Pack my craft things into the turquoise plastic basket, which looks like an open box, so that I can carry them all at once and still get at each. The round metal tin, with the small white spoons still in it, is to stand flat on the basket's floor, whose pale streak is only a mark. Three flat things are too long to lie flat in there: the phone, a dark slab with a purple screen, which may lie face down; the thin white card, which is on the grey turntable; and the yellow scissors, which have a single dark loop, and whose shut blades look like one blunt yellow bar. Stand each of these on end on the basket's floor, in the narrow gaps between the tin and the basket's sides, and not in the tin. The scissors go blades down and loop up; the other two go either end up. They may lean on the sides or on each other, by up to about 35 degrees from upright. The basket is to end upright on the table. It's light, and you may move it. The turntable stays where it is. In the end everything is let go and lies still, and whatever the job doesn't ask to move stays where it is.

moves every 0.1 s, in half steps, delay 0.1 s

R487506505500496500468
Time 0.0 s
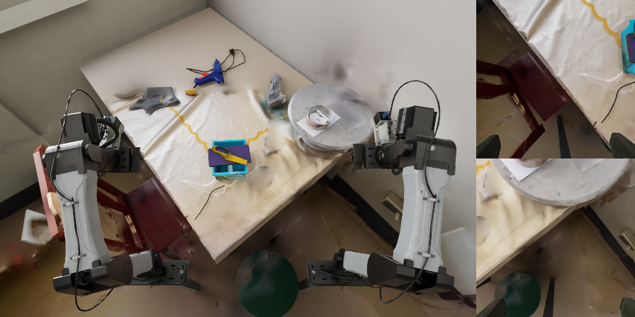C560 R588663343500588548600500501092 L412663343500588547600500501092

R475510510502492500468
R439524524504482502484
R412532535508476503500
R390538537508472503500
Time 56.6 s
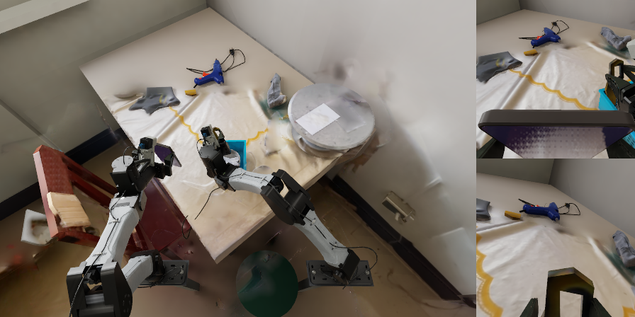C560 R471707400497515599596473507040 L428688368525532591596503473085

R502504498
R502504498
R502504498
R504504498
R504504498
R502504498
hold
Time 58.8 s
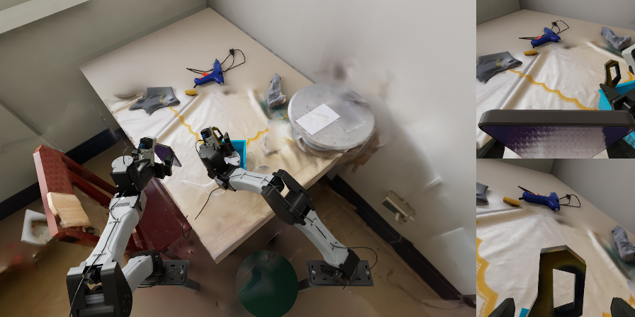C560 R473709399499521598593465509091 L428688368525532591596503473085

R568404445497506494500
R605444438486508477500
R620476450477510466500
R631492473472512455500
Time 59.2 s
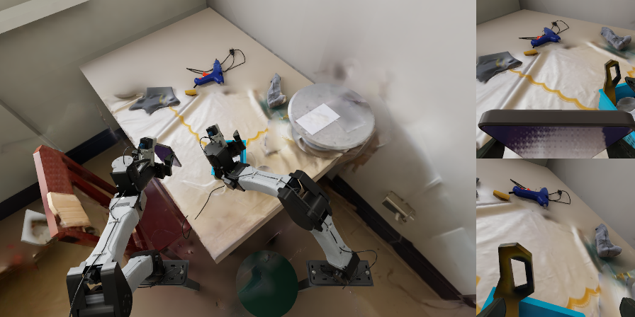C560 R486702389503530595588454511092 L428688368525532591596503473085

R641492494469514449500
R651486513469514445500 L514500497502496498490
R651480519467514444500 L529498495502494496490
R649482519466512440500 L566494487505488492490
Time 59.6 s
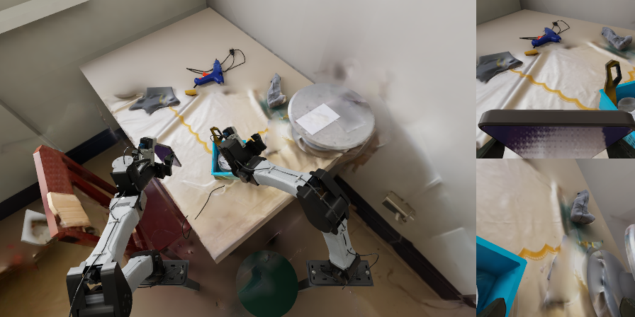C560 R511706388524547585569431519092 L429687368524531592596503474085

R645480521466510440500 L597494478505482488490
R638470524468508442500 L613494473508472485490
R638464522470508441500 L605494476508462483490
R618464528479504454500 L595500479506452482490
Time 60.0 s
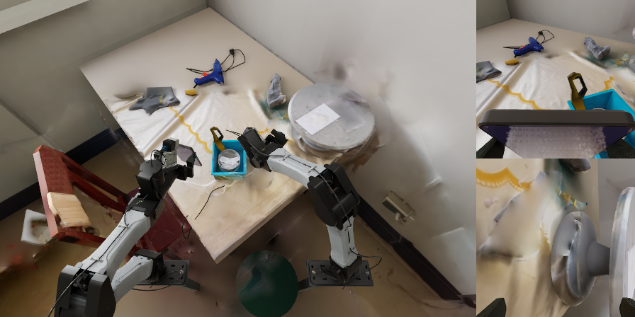C560 R537710390546555569545418536092 L454683364528524593596500472085

R599468536488502465500 L586506483504448482490
R574472546494500477500 L578500488506448484490
R559478550498498484500 L573474491514448481490
R546484547499498488500 L551472495516454482490
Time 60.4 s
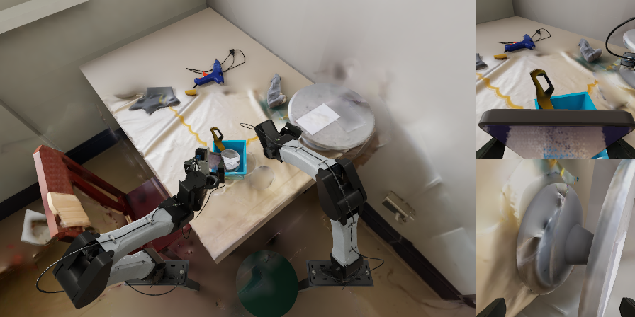C560 R551709396555553565535415539092 L475688360516523596599496485085

R534490544499498492500 L533486495512460483490
R520496536497498494500 L502502498507468489490
R511498529 L494506499507478493490
R504498522 L490498499507484493490
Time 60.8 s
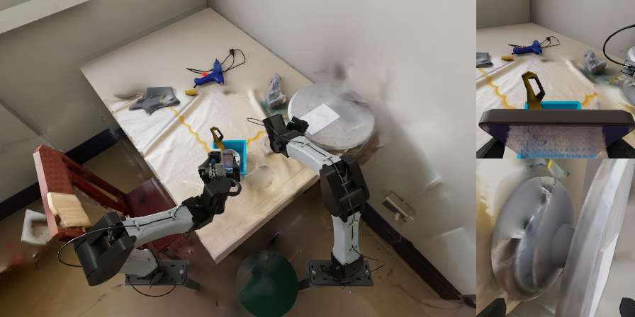C560 R556708400556552565532414541092 L480688360504519598600491497085

R500496518 L492498497504490496490
R498496516 L494502495502492500490
R498496516 L496504496
R500494516 L499504494
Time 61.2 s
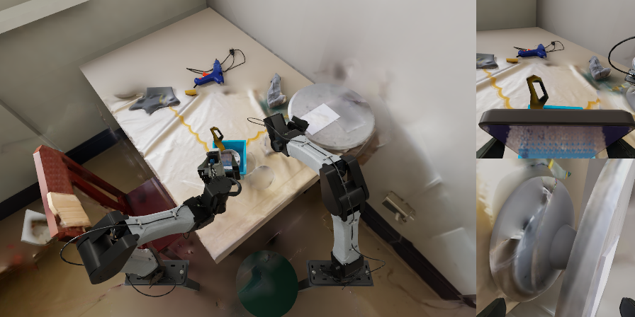C560 R556708400556552565531414541092 L479687360502517599599490500085

R499494514 L499504494
R501496510 L498502496
R501498506
hold
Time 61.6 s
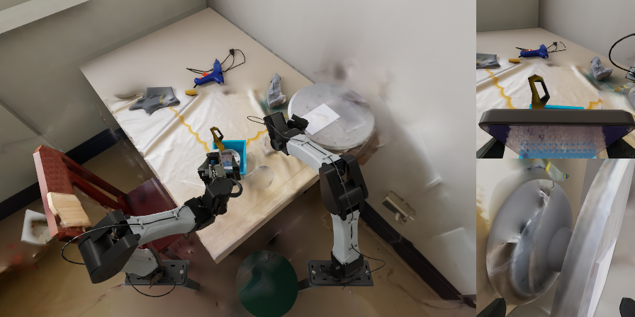C560 R556708402556551565531414541092 L479688360500517599599490502085

hold
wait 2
L502506500498502500490
L504510498496504500490
L508524499492504501490
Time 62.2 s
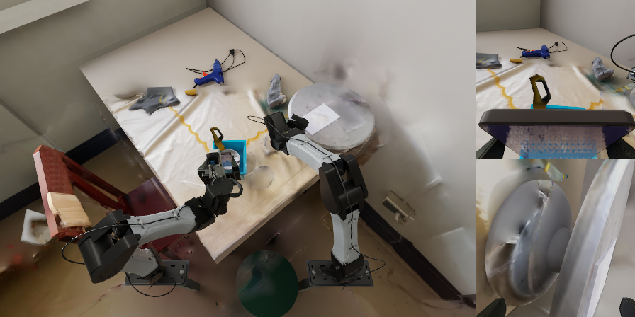C560 R556708402556551565531414541092 L479688360499517599599489502085

L512538501490506503490
L516554504487506507490
L518562506487504509490
L517568508489504509490
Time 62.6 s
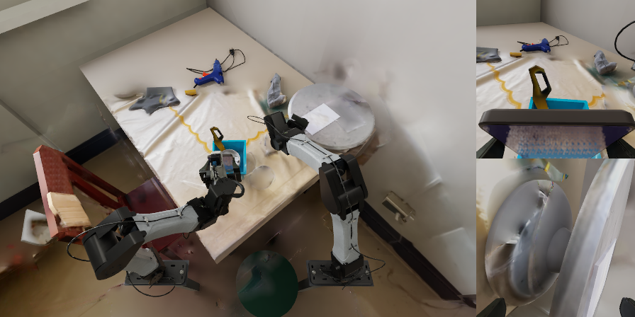C560 R556708402556551565531414541092 L480695360499521598600493503085

L517566508491504509490
L515556508493502507490
L512552505493502507490
L510538505495502506490
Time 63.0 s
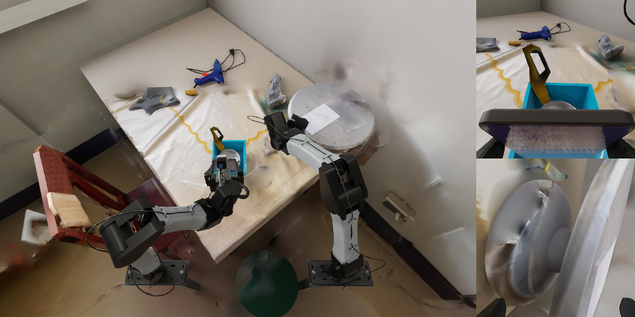C560 R556708402556551565531414541092 L482705362497525597600498503085

L506524505
L504514502
L504510502
L502508500
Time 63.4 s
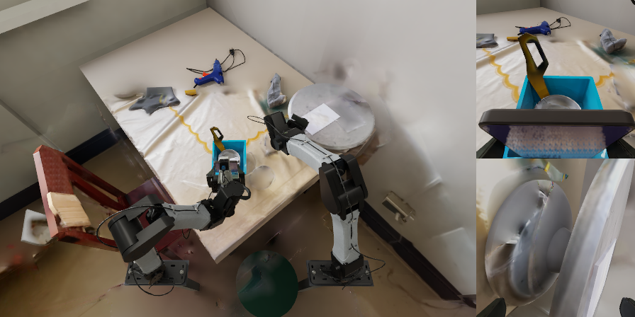C560 R556708402556551565531414541092 L483708362497526597600498503085

L502506500
hold
hold
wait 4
R502500500500504500500 L500502500498502502514
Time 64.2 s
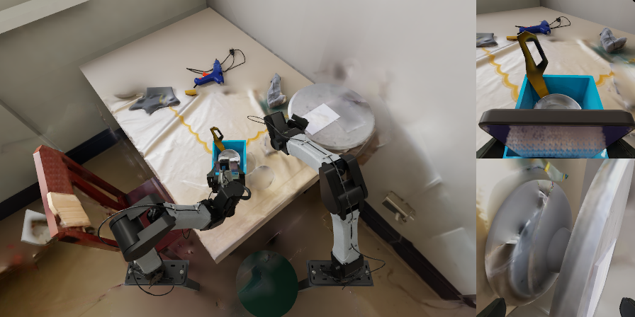C560 R556708402556551565531414541092 L483708362497526597600498503085

R506500503502508500500 L500502500498502502508
R514500503502520500500 L498502500500500502506
R524500504502532500500
R529498507506540501500
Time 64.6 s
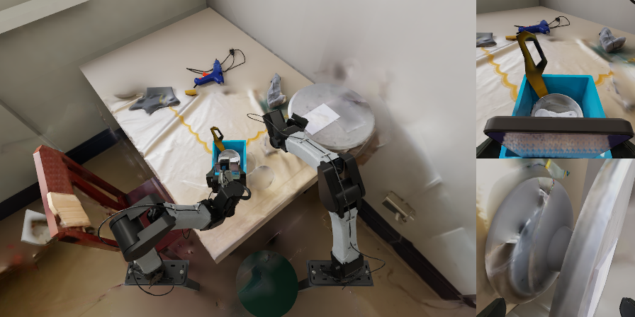C560 R557708403560553559533415542092 L483708362498526597600498503091

R531494511512544503500
R527492511516540504500 L500492500502500500500
R523490510518536504500 L500484500502500496500
R518490506516528502500 L500460500509500489500
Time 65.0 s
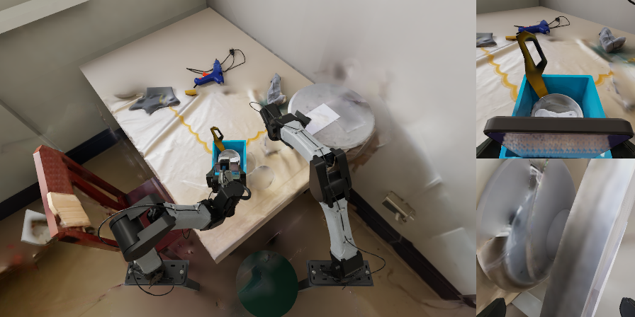C560 R561708404571553546540416536092 L483708362498526597600499503091

R514492505516520502500 L500436500514500481500
R508494501512512499500 L498416500519500476500
R508496497506508499500 L496412498519502474500
R506520497502506496500 L494418499516516485500
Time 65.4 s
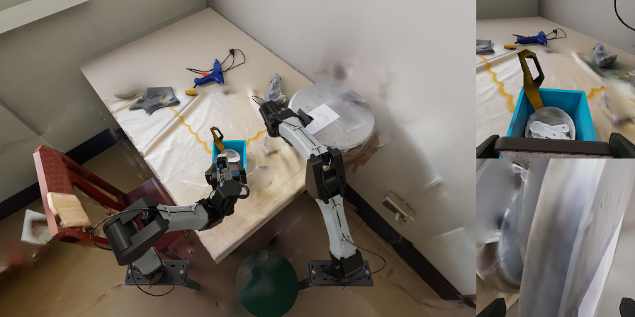C560 R562708405573552544544415528092 L484698362500518598599487502091

R506544497502504496500 L492424499512532497500
R506560497 L480438500503554514500
R509570487495502493500 L468454503495570528500
R498552480493502493500 L447470503482580534500
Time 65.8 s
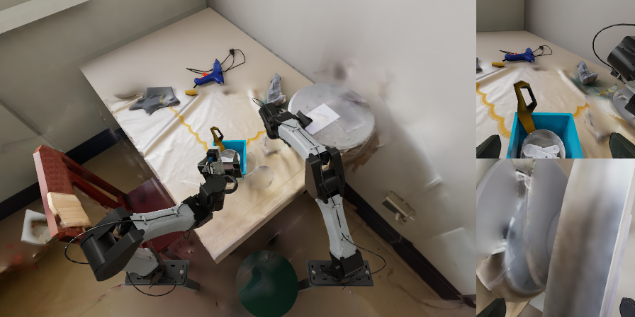C560 R561713406573551545545414524092 L477685364516516597598488486091

R487536473493502493500 L438480500472586535500
R473536465490502497500 L430480499465588533500
R465536464492500497500 L434456499467592525500
R449534469494498501500 L450442497476588516500
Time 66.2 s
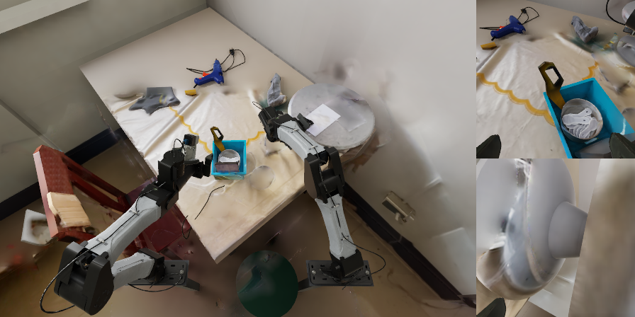C560 R562713404577548543542412523092 L456688367536549579591499459091

R441534468494496503500 L464446496485582513500
R441534470493498505500 L486466497493566507500
R443534470495498506500 L492472499504550504500
R443534470495498506500 L504476498508534501500
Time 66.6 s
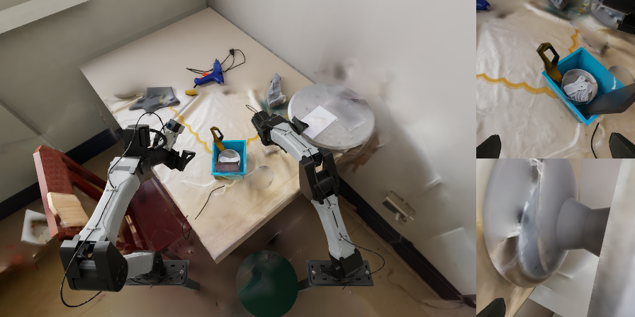C560 R556713400577547543541412524092 L448683367553562558576496435091

R443534468495498506500 L506480499508522499500
R443532468495498508500 L506484499506512497500
R443532468495498508500 L504490498502508496500
R454532473493498507500 L500492500
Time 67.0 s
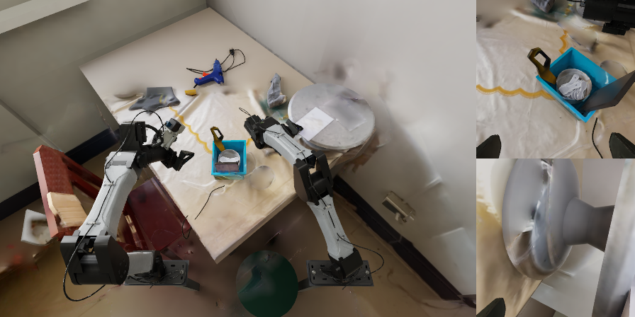C560 R550713397577547543541412524093 L449682367557560556570499429091

R468534481493498505500 L500492500
R477504486493500505500 L500492502
R481474486492500503500 L502496500
R481474490500488500462
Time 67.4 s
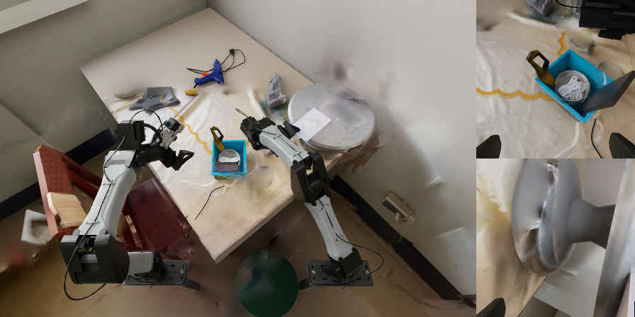C560 R548712396577549542542413526093 L449681367559559555569498428091

R484478498512478497462
R495478491512462483481
R494490481505448474500
R500486476500440458500
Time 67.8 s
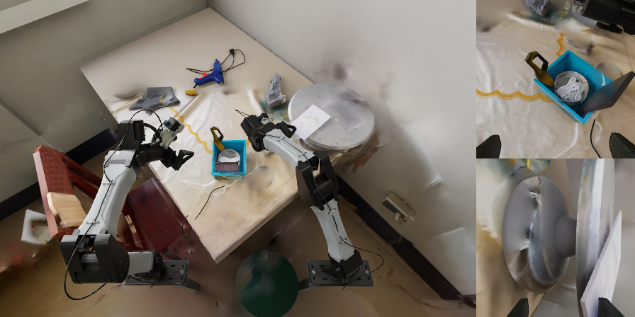C560 R546709401568538563544411507055 L449681367559559555569498427091

R507482471494436443500
R511478471491438433500
R510482477489438429500
R503490486493438431500
